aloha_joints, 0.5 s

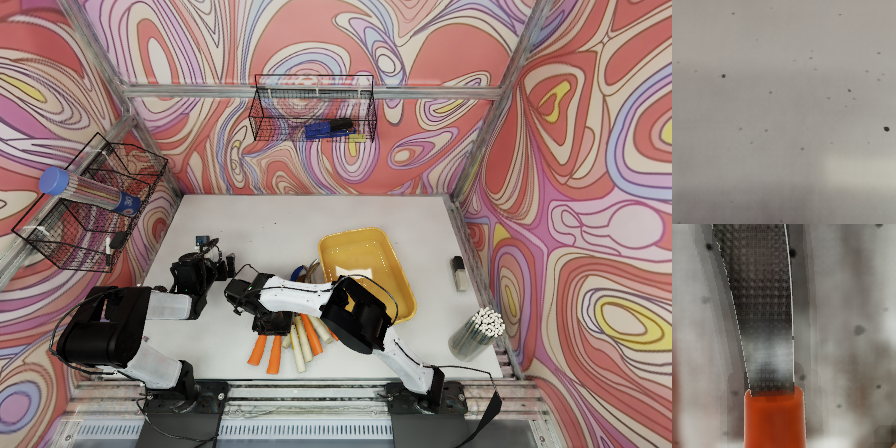R joints 66 130 102 -64 -2 69, 165 93 30, -3 -2 -100, -4 -100 2, 32. L joints -1 89 22 41 -3 -1, 383 307 85, 89 4 -45, 4 -100 0, 93. Camera -139 -72 883, 64 0 -77, 0 -100 0
[-0.020, 1.562, 0.380, 0.721, -0.057, -0.013, 1.00, 1.161, 2.275, 1.786, -1.111, -0.031, 1.199, 0.34]

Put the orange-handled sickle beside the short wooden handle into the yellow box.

[-0.020, 1.562, 0.380, 0.721, -0.057, -0.013, 1.00, 1.162, 2.294, 1.747, -1.037, -0.022, 1.193, 0.33]
